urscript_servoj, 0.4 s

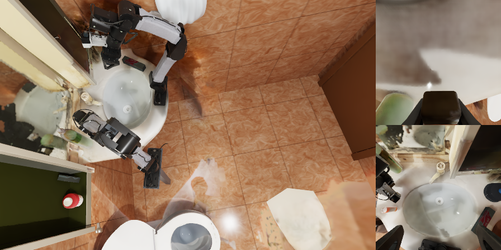R joints 12 60 98 -90 0 0, 192 -183 348, 58 14 -81, 22 -97 -1, 92. L joints -30 94 58 -48 -9 91, 268 110 42, 15 11 -98, -85 53 -7, 37. Camera -188 382 1058, 2 -35 -94, -100 -4 0
servoj([0.2148, 1.0539, 1.7050, -1.5756, -0.0039, -0.0014]) # right
rq_move(0) # right
servoj([-0.5302, 1.6483, 1.0128, -0.8461, -0.1564, 1.5957]) # left
rq_move(151) # left

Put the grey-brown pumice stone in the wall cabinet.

rq_move(1) # right
servoj([-0.3763, 1.2042, 0.9001, -0.9760, -0.0815, 1.2050]) # left
rq_move(166) # left
